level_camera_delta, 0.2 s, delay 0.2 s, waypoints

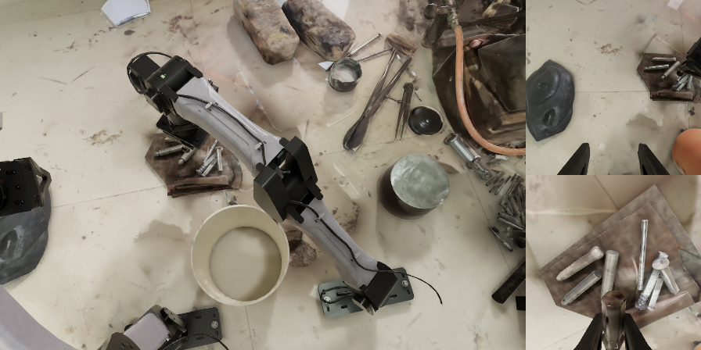R -168 700 333, -9 99 5, 89 10 -45, 20. L -351 472 159, -9 88 47, 98 0 18, 45. Camera 787, 0 94 33, 100 0 0

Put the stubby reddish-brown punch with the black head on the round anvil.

R589446502498500497480 L500500500499499501501
